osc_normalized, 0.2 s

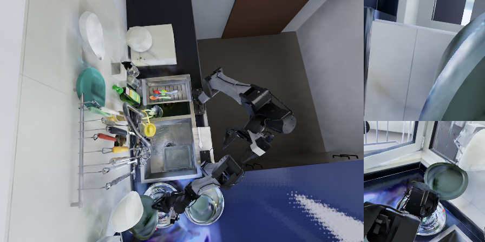R -36 124 517, 66 73 -19, 75 -62 22, 92. L 337 394 197, 95 22 -21, 17 17 97, 14. Camera 154 74 1065, -1 -16 -99, -100 9 0

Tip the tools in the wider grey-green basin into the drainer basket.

[0.000, 0.000, 0.000, 0.000, 0.000, 0.000, -0.99, -0.002, -0.005, -0.013, -0.007, 0.015, -0.003, 1.00]
